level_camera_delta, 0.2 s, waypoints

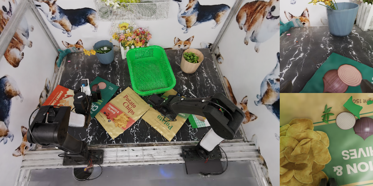R 180 846 376, 30 88 38, 79 0 -61, 6. L -293 768 491, -8 27 96, 100 6 7, 93. Camera 868, 0 86 51, 100 0 0

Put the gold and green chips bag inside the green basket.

R501471454498501501495 L500500500
